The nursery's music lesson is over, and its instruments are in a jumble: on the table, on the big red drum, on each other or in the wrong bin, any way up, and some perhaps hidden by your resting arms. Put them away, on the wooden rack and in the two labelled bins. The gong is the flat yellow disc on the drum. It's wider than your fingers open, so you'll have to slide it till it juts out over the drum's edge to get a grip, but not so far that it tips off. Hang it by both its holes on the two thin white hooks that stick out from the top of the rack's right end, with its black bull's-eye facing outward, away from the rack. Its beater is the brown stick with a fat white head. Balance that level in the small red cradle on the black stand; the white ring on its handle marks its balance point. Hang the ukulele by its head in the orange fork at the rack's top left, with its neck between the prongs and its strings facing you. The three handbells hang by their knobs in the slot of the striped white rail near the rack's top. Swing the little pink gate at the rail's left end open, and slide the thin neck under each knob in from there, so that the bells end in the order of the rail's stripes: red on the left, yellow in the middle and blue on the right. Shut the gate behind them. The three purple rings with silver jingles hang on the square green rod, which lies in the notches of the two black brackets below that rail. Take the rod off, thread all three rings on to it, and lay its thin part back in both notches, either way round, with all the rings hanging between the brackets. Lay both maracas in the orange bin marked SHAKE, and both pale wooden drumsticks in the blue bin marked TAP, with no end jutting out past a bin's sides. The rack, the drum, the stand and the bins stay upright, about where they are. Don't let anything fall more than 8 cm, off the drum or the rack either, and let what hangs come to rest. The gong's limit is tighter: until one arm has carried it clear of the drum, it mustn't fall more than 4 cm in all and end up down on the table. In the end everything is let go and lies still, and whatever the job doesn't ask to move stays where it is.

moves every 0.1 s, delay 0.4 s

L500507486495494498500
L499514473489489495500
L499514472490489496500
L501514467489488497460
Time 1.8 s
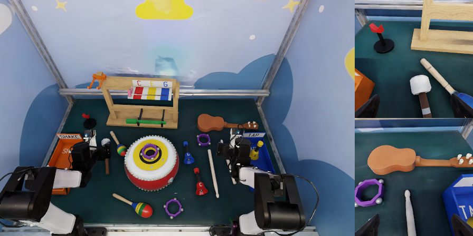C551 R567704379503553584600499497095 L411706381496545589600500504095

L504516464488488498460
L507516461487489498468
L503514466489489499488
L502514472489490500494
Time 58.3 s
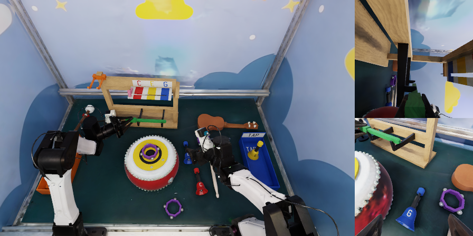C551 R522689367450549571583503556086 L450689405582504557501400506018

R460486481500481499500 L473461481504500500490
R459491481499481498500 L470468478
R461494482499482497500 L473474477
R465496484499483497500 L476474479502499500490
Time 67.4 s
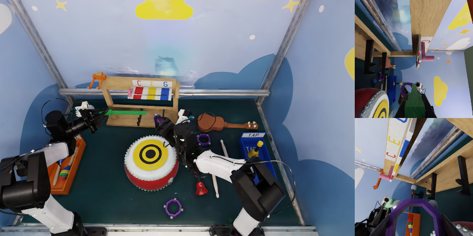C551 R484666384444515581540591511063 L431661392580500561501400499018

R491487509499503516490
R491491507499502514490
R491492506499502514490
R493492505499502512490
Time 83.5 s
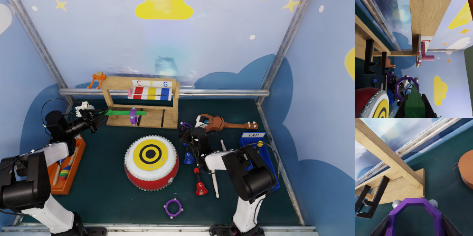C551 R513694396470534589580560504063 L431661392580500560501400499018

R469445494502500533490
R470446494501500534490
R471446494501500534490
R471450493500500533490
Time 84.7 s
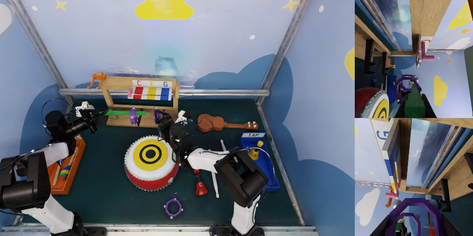C551 R482666392450504586515599504063 L431661392580500560501400499018

R494488499500501507490
R496489499501501506490
R499490500501502504490
R500490501502502504490
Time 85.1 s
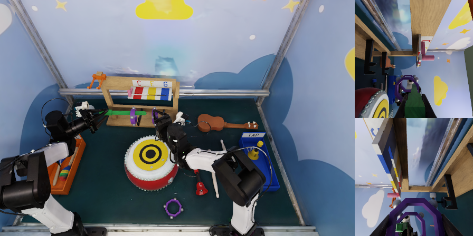C551 R479666391449503586505600500063 L431661392580500560501400499018

R500490500502502503490
R500490500502502503490
R500491500501501503490
R500492500
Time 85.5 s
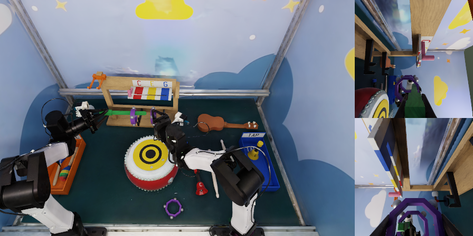C551 R478666391449503586503600499063 L431661392580500560501400499018

R501495500
R501497500
R501497499
R500497499
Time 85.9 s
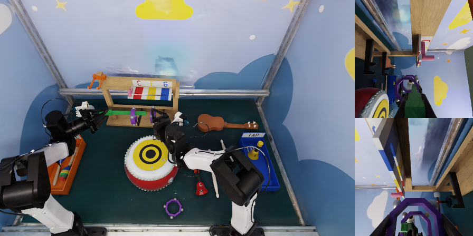C551 R478664391450501587501600499063 L431661392580500560501400499018

R500497499
R500498499
R500498499
R500498499
R501498499
R500498499
R500498499
R494499500500501500490
R489500501
R483501501
R480507502499502498490
R479516504497502496490
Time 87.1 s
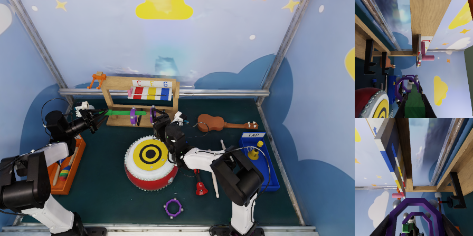C551 R478664392450500587500600499063 L431661392580500560501400499018

R479523504496502495490
R480525505495502494490
R480524505495502494490
R480523505496502495490
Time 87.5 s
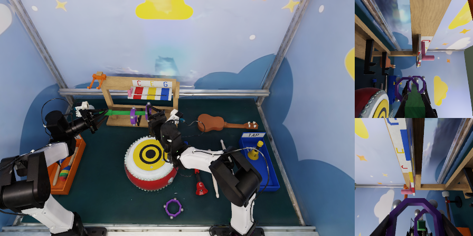C551 R473658391450495587496600503063 L431661392580500560501400499018

R481523504496502495490
R485524504496501494490
R488525504496501494490
R489525505496501494490
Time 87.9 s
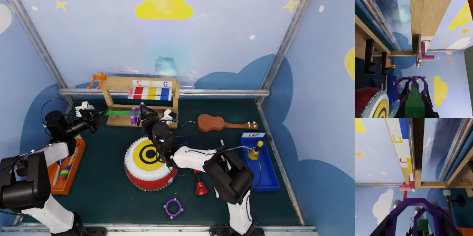C551 R466658391451495587496600503063 L431661392580500560501400499018

R489525505496501495490
R490526504496501494490
R490526503496500494490
R489526503496500494490
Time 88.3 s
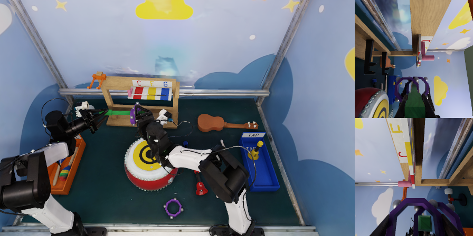C551 R462658390451495587496600503063 L431661392580500560501400499018

R487526503497500495490
R489526503496500495490
R492526503496500494490
R496524503497500495490
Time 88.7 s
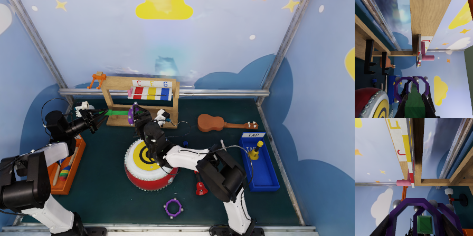C551 R460658391452495587496600503063 L431661392580500560501400499018

R497523503497500495490
R497522503497500495490
R497523503497500495490
R497521503497500495490
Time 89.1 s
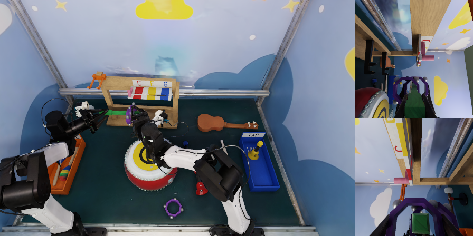C551 R458659391451496587496600503063 L431661392580500560501400499018

R498515502498500496490
R499507501
hold
hold
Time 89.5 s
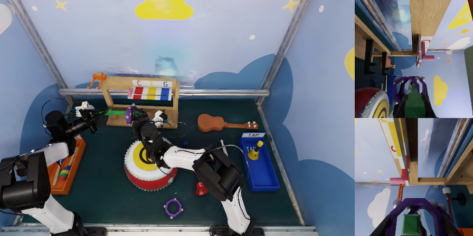C551 R457661391451497587497600502063 L431661392580500560501400499018

hold
R500499500500500500533
R500499500500500500533
R500499500500500500528
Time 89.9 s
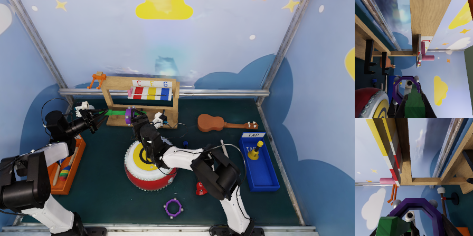C551 R457665391451500587500600500063 L431661392580500560501400499018

hold
hold
hold
R505499492500500501500
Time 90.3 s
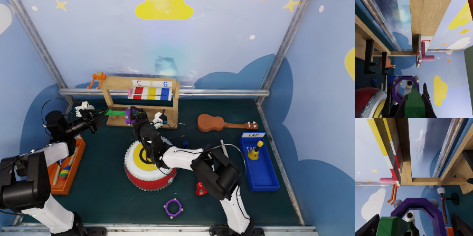C551 R457665391451500587501600500094 L431661392580500560501400499018

R511498484501501502500
R518500473500501501500
R523497463500501500500
R524491463501501497500
R523493466500501492500
R521499471499501485500
R522506473497500478500
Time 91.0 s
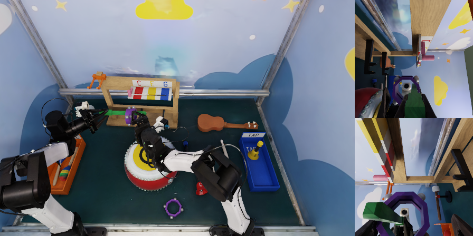C551 R458669388451503587503600498095 L431661392580500560501400499018

R523510471496499473500
R525514468496498470500
R527517466496497469500
R528520465496496468500
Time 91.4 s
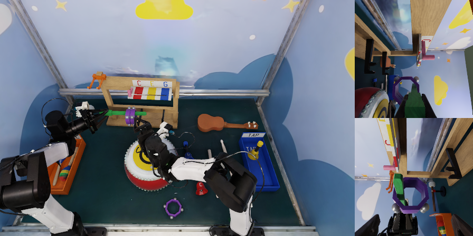C551 R464666376451508587511599498095 L431661392580500560501400499018

R529523465496495468491
R530524464497494469491
R531525463497493469495
R531526463498492469500
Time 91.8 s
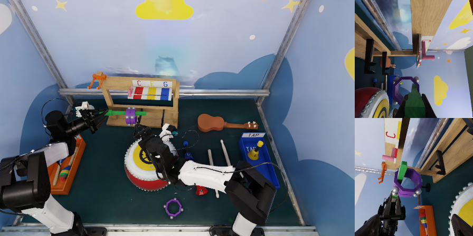C551 R468665368451519585532595497095 L431661392580500560501400499018

R531525464498491470500
R532526464498490470500
R532527464498489471500
R532528463497488472500
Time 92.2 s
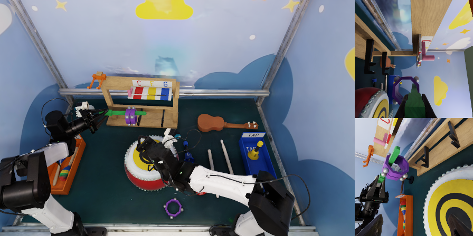C551 R474668356451536580559581499087 L431661392580500560500400499018

R531532463497487472500
R530534463496486473500
R529538463494485474500
R528539463493485474500
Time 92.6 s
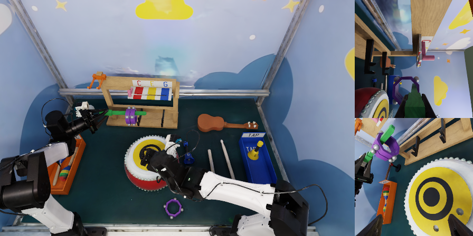C551 R480671347452547574575566506087 L431661392580500560500400499018

R527540463493484475500
R527541462492484476500
R528542463491484476500
R528541463491484477500
